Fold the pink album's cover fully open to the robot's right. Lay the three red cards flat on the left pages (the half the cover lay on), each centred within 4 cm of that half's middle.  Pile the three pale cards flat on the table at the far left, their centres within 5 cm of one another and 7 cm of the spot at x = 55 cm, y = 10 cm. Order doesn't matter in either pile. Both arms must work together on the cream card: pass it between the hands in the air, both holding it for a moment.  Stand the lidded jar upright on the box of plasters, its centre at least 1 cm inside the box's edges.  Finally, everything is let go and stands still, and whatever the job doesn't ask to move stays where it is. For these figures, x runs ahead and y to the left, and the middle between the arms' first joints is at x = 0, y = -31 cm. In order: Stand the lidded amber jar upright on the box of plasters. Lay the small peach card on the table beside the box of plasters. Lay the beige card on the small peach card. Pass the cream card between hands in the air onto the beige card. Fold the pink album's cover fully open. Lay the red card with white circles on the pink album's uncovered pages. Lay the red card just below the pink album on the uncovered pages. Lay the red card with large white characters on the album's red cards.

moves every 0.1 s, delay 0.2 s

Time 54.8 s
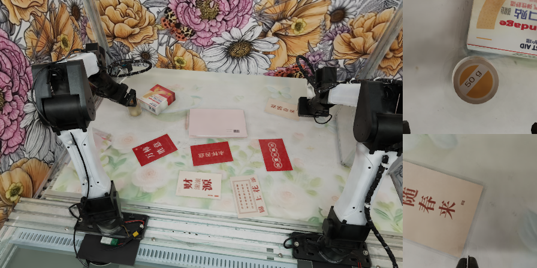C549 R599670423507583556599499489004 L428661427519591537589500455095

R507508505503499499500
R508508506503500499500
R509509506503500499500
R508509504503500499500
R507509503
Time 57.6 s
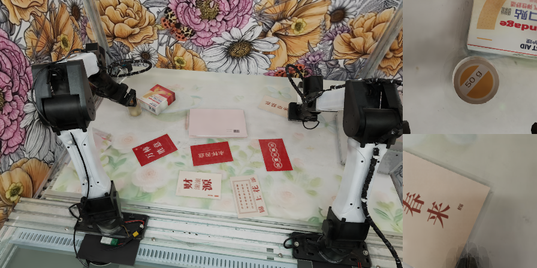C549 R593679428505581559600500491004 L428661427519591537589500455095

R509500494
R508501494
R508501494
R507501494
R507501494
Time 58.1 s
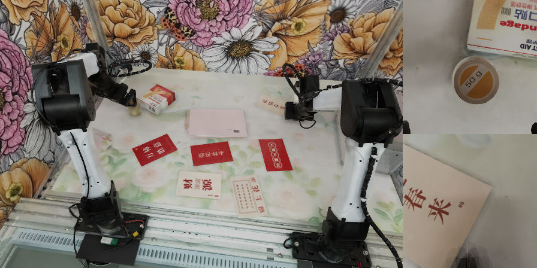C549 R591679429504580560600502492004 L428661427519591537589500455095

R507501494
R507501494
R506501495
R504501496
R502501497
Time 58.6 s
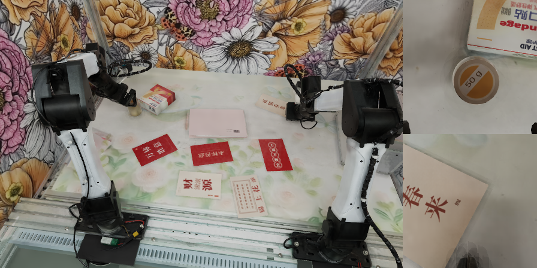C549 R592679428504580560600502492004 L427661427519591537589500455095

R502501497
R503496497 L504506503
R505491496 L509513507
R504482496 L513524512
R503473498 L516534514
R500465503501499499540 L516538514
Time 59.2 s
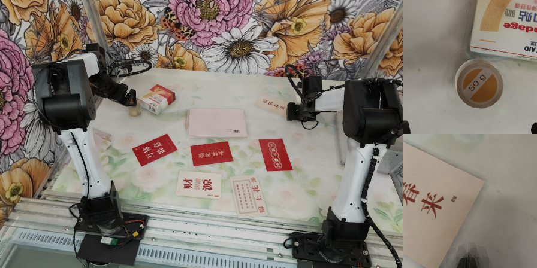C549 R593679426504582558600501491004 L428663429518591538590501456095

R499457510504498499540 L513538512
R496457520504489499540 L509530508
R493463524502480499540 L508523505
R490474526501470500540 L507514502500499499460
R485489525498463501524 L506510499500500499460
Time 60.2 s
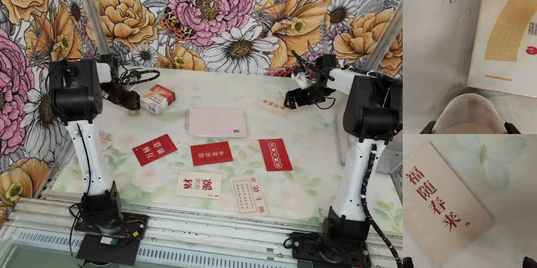C549 R594668435480584550593500536095 L431676436518590539590501456051

R480498509510461510500 L506509493
R481498504510467510500 L506509493
R482498503510472509500 L506509493
R484497501508478508500 L506509493
R485496503508482508500 L506509494
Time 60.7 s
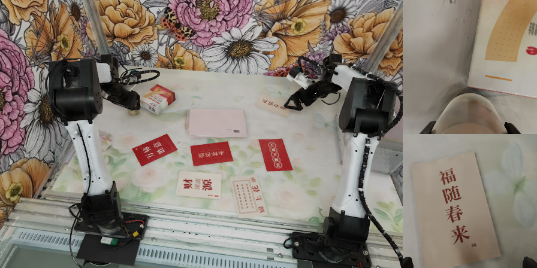C549 R592669439453578541567501574095 L431676436518590539590501456051

R488497503506488507500 L505509493
R489498503504492506500 L505508493497501500490
R491499503502495505500 L504508492497501500490
R491499504501496504500 L504509492497501500490
R492499504501497504500 L504509492497501500490
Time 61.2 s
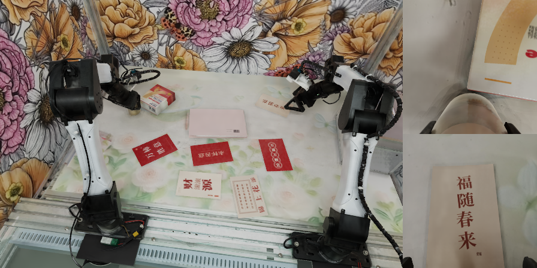C549 R590669439445574539557499582095 L432676436518590540590501456051

R492500504501498504500 L504509492497501500490
R492500504501498504500 L504509491496501500490
R492500504501498504500 L504509491496501500490
R492500504501498504500 L504509491496501500490
R492500504501498504500 L504508491496501499490
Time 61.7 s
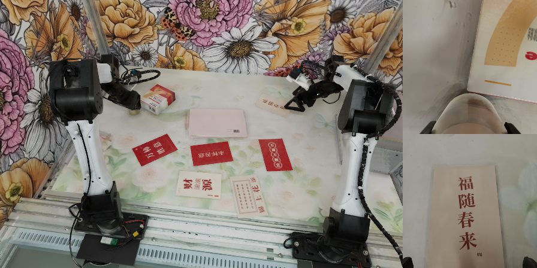C549 R590668439445574538556499583095 L432676436518590540590502456051

R492500504501498504500 L504509491496501499490
R493500504501498503500 L504509491496501500490
R495500503501499503500 L504509491496501500490
R497499501 L504509491496501500490
R498499501 L504509491496501499490
R498499501 L504509491496501499490
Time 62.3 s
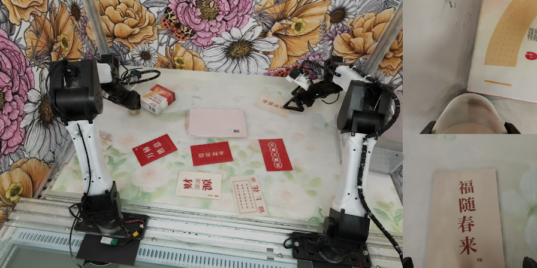C549 R589669440442572538556501583095 L432676436518590540590502456051

R498500501 L504508491496501500490
L504509491496501500490
L504508491496501500490
R498506501 L503500492496501499490
R497512501501499500500 L503491494496501499490
R497518501 L503476495496501500490
R497522500 L503462497497501500490
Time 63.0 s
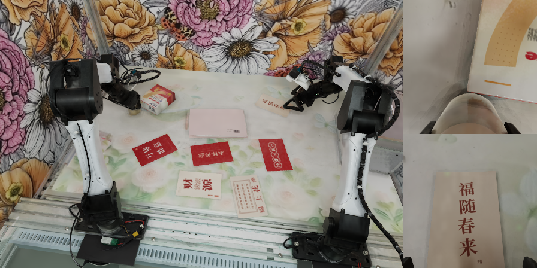C549 R589669440442571539555500583095 L432676436518590539590501456051

R497521500 L502456502
R496517500501500500500 L505449507
R496513500 L510446508
R496510501 L515441510
R496505502 L512452507
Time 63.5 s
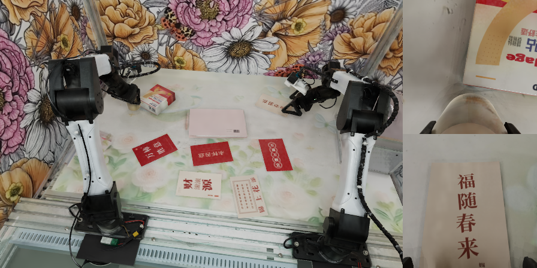C549 R589676440441571538555501583095 L433666437518592535589499455051

R496502502 L518467509
R496503500 L525481512
R496502499 L531485520
R496502499 L526489516
R496502499 L523494514
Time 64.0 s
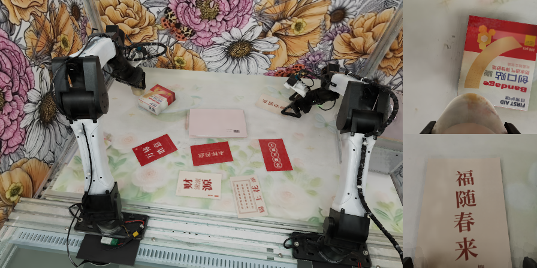C549 R589676440442571540555499583095 L443654443518591536589500454051

R496502499 L520497513500497499490
R496502499 L518497516501497499490
R496502499 L514496514502497500490
R496502499 L511498509
R496501499 L506499507503498500490
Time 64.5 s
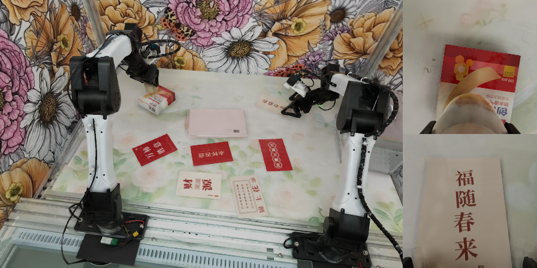C549 R589677440442571540555499583095 L452657448519592534589499454051

R497500500 L502500508503498499490
R498499500 L502503508503499499490
L502504507503499500490
L501505506503499500490
R500498500 L500504506503499500490
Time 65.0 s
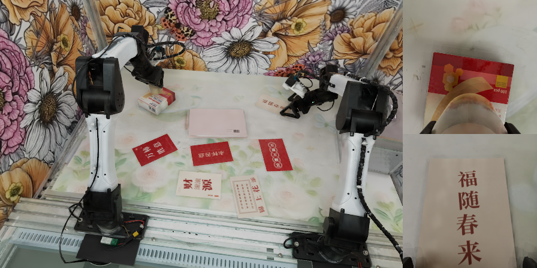C549 R588677440441571539555499583095 L455660449519592534589499455051

R500497501 L500503506504499499490
R500497501 L500501506504500499490
R500497501 L500497506504500499490
R500497501 L500492507504500499490
R500498501 L500490508504500499490
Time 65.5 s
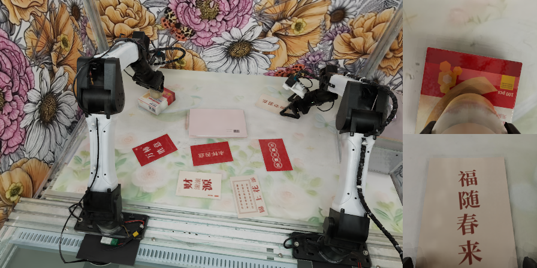C549 R588678440441571539555500583095 L454664448518593533590498456051

R500497501 L501491507504500500490
R500498501 L501491507504500500490
R500498501 L500491507504500499490
R500498501 L500491507504500499490
R500498501 L500491506504500499490
R500498501 L501491506504500499490
R500497501 L501491506504500499490
R500498501 L500491506503500499490
R500498501 L500491505503500499490
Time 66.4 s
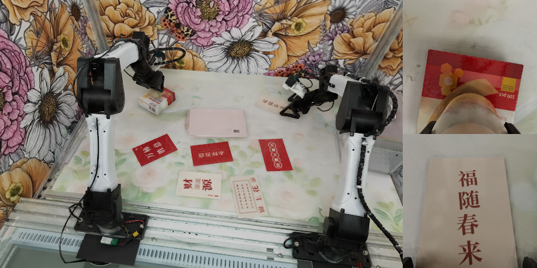C549 R588678440441571539555500583095 L454664449518592534590499456051

R500498501 L500491505503500499490
R501498501 L501491505503500499490
R501498500 L501491505503500499490
R501498501 L501491505503500499490
R500498501 L500491505503500499490
R501497501 L500491505503500499490
R500498500 L501492505503500499490
R500498501 L501492505503500499490
R501498501 L501491505503500500490
R501498500 L500491505503500499490
R501498501 L500491505503500499490
R501498500 L500491505503500499490
R501498501 L501491505503500499490
R500500500 L501492505503500499490
R500503500 L501492505503500500490
R500505499499499500500 L501492505503500500490
R500508498 L501492505503500499490
R500510498 L500492505503500499490
R500512497497500500500 L500492505503500500490
R500515497497500500500 L501492505503500500490
R500516496497500500500 L501492505503500499490
R500517496497499500500 L500492505503500499490
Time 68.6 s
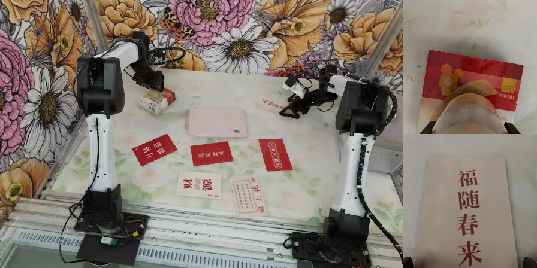C549 R588678440441571539555500583095 L454664449518592534590499456050

R499517496496499500500 L500492505503500500490
R499519496496500500500 L501492505503500500490
R500521495495500500500 L501492505503500499490
R500500500500500500500 L500492505503500499490
L500492505503500500490
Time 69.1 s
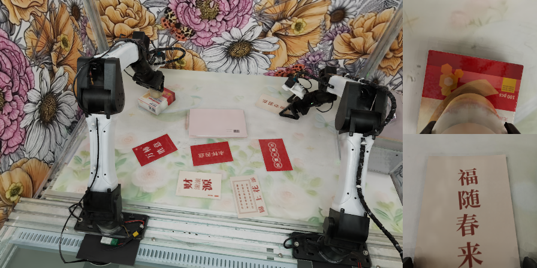C549 R588679440441571539555500584095 L454664449518592534590499456050

L501492505
L501492505503500499490
R500501500500500500489 L500492505503500499490
R500502500500500500489 L500492505503500499490
R500502500500500500494 L501492505
R500503500500500500495 L501492505
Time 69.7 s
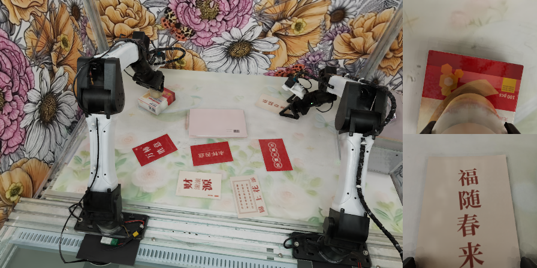C549 R588679440441571539555500584089 L454664449518592534590499456050

R500503500500500500495 L501491505503500500490
R500503499500500500495 L501491505503500500490
R500503500500500500505 L501492505503500499490
R500503499 L500492505
R500503499 L500492505503500500490
R500503499 L501491505503500500490
R500503499 L501492505
R500503499 L500492505503500499490
R500503499 L500491505503500499490
R500503499 L500492505503500500490
R500503499 L501492505503500500490
R500503499 L501492505503500500490
R500503499 L500492505503500499490
R500503499 L500492505503500499490
R500503499 L500492505
R500503499 L501492505503500500490
R500503499 L501492505
R500503499 L501492504
R500503499 L500492504
R500503499 L500492504
R501502499 L500492504
R500502499 L500492504
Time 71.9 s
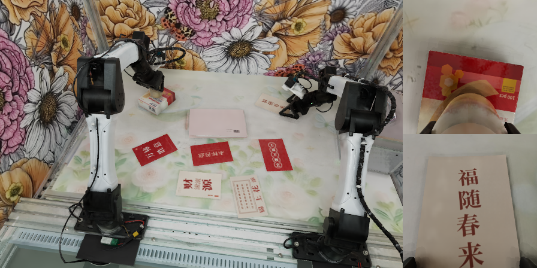C549 R588679441440570539555500584089 L454664449518592535590499456050

R501502499 L500492504
R501502499 L500492504
R501502499 L500493503
R501502498 L500495502
R501502499 L500496501
R500502499 L500496501
R499494500 L500499501
R498486501 L500502501
R493472500 L500504500
R488458501500499499500 L500507499
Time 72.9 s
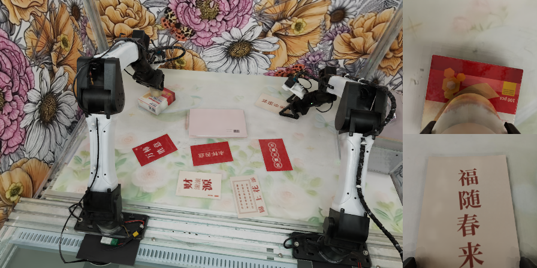C549 R588679441440570539555500584089 L455663450518591536590500456050

R489455502 L499508497
R482452496502495498500 L499507496499500500540
R477451489502493498500 L499506496499500500540
R472449483503490497500 L499505496498500500530
R478452488505491497500 L500506494498500500507
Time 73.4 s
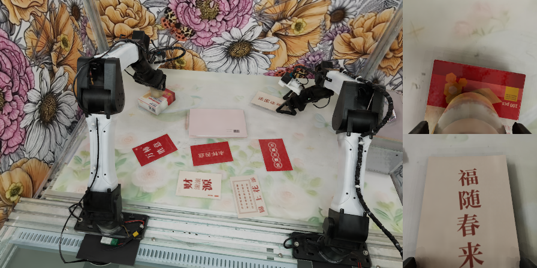C549 R581673439438571533551505586089 L455663452518590538590501456088

R477456484505489497500 L499506493
R476461480505488497500 L500506493
R471463475504486497500 L499505493
R475466479505488498500 L499505493
R474468475504487498500 L498499492
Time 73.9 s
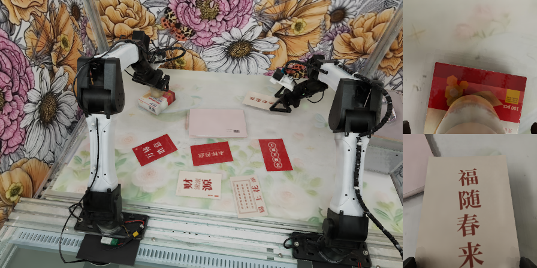C549 R570665432435572524539504592089 L455664452518590539590501456094

R475472471504486499500 L498494491
R473473466503485499500 L498489491
R477473472503487500500 L498488491
R476472471504486500500 L498477489
R477472469504485501500 L499468486
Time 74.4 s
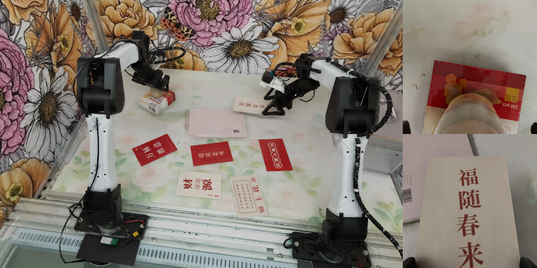C549 R559662423433573513523504597089 L455663451518591538590500456094

R473473462504484501500 L499460483499502500500
R478474469504486501500 L499462484
R478473467504486502500 L507462478500504499500
R479473466504486502500 L515464472500506498500
R478475460503484502500 L521463467501508497500
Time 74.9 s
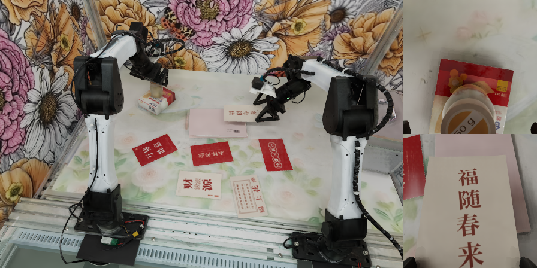C549 R549659413432573502506503600089 L455653449518590539590501456094

R481475466503487502500 L521470470500508497500
R482475467503487503500 L524476467500509497500
R483476465502487503500 L526482465500509497500
R482476460502486503500 L529485460500510497500
R484477465502488503500 L525484468501509497500
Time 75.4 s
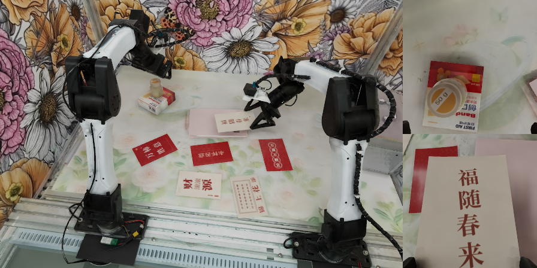C549 R542657401432573491490503599089 L462642441523588541586501450094

R486477467502489503500 L525482470503510496500
R489477470502490503500 L525484469504510495500
R488479467502490503500 L527487462503511495500
R490479472501491503500 L524487469503510496500
R491480475501493503500 L525486469504511495500
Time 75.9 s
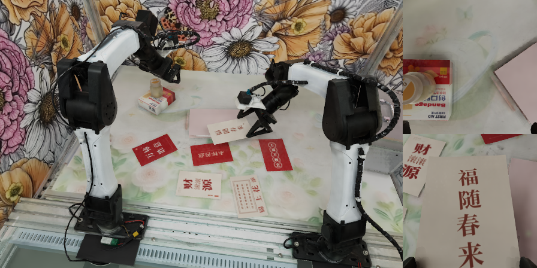C549 R536655390433572482476502597089 L472637429530586540581499441094

R492480478502494503500 L525489467505511495500
R492481476501495503500 L526493460504512495500
R492481481502496503500 L522492466504511495500
R493481486503497503500 L522491467505511494500
R494483489503499503500 L521495465505511494500
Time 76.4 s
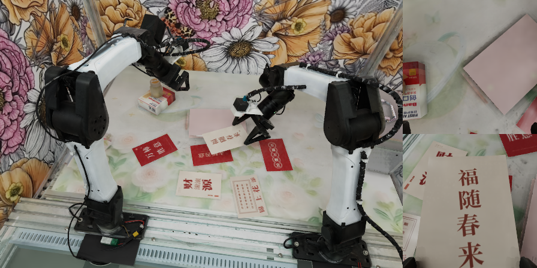C549 R532654382434571476468503595089 L482633416539583540573498431094

R494484490503500502500 L522498459504513494500
R495484492502500502500 L520497465504511495500
R496483496502500502500 L518497465504512494500
R499484497502500502500 L517500463504512494500
R499484498502501502500 L518503456504513494500
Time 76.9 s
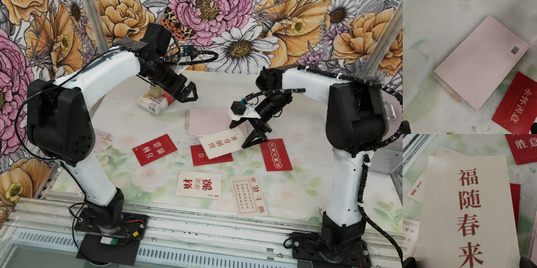C549 R530654379434571475467503594089 L489631404549578539564498423094

R499484498502501502500 L516501464504511495500
R500484498502501502500 L514502464505511494500
R500484497502500502500 L513505463505512494500
R500484497502500502500 L513510456504513494500
R500484497502500502500 L512505467503511495500
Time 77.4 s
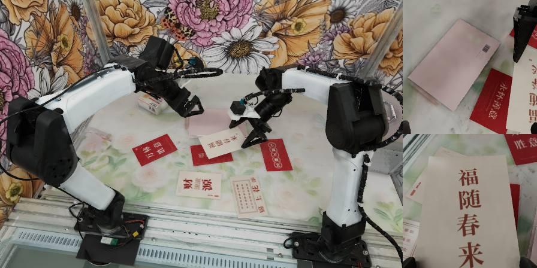C549 R530654379434571475467502594089 L494633389557574536554499416094

R500484497502500502500 L510505470503511494500
R500484497502500502500 L509507471503510494500
R500484497502500502500 L508512467503511495500
R500485497 L507508473502509496500
R500489497 L506505480503508496500
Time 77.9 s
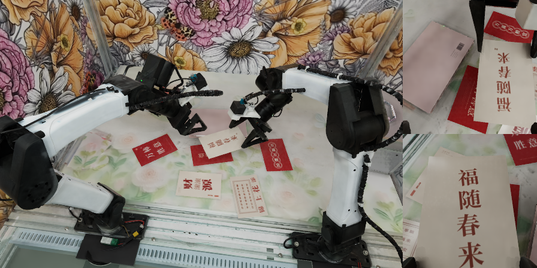C549 R530652379434571476467501594089 L498636376565570530543499410094

R500495498 L505507484502507496500
L505510483501507497500
L504509484501506497500
L504507485502506497500
L503505488501505497500
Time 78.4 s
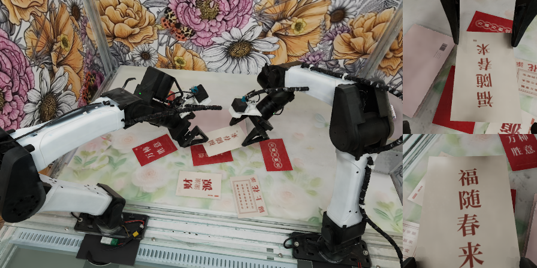C549 R530650379433570477467500594089 L500638371569567528538499407094

L503506491501504498500
L505508494500503498500
L505511494500503499500
L504510495
L502508496
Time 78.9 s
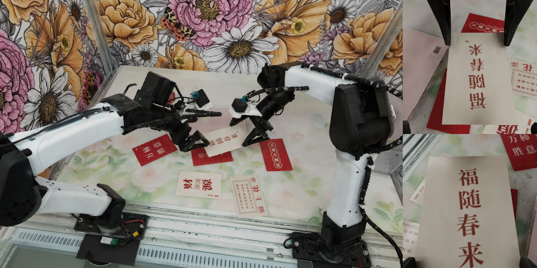C549 R530650378433570476467501594089 L501639369571565527535501406094

L501508496
L500508496
L499509496
L499509496
L499509496
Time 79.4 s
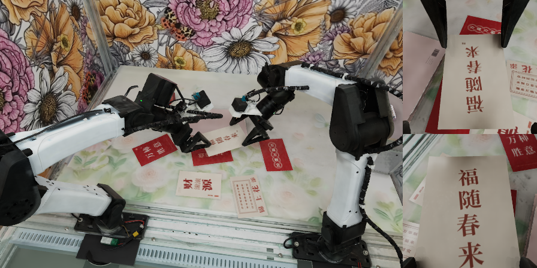C549 R530649379433570477467500594089 L502639369572564527534501406094

L499509496
L499509496
L499509496
L499507496
L500503498
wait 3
